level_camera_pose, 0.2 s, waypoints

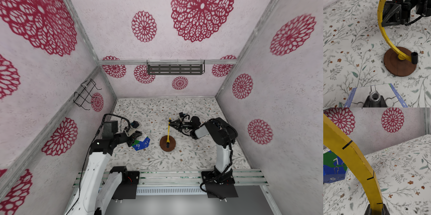R 67 674 391, -100 0 9, 8 31 95, 11. L -137 583 269, 67 57 47, 58 -1 -81, 10. Camera 799, 0 77 64, 100 0 0
R517668348400500509508531595011 L466646317567557547558499419010

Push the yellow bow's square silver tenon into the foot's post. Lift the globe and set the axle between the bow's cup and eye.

R518667355402498520518526595000 L466646317567557548559499419000
